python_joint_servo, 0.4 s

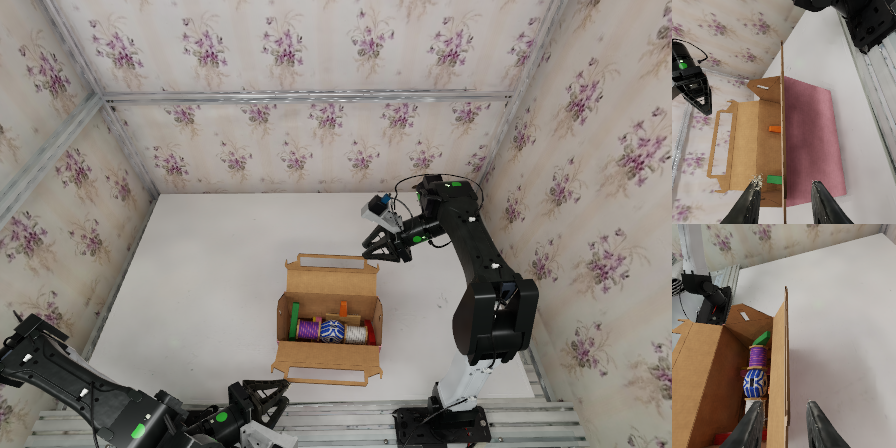R joints 3 100 96 -86 -59 -76, 305 -139 268, -5 85 -52, 98 -6 -20, 31. L joints -116 50 35 -25 -55 33, 21 34 212, 55 -75 -36, -50 5 -87, 36. Camera -141 -57 885, 65 -1 -76, -1 -100 1
right.servo_j([0.059, 1.750, 1.677, -1.496, -1.033, -1.324])
right.gripper.move(0.031)
left.servo_j([-2.021, 0.873, 0.615, -0.439, -0.955, 0.583])
left.gripper.move(0.036)

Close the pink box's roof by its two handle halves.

right.servo_j([0.149, 1.730, 1.567, -1.283, -1.038, -1.162])
right.gripper.move(0.032)
left.servo_j([-1.899, 0.980, 0.570, -0.153, -0.875, 0.741])
